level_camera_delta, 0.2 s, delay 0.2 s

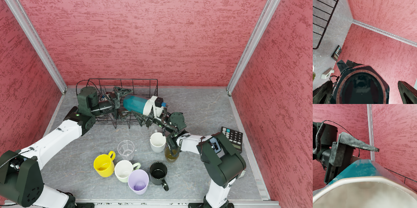R -75 600 473, -86 -26 44, 44 6 90, 79. L -107 591 493, 88 18 45, 1 -93 36, 99. Camera 879, 1 78 63, 100 -1 0

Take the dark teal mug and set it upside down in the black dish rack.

R501495500501500501459 L498503502499497500437
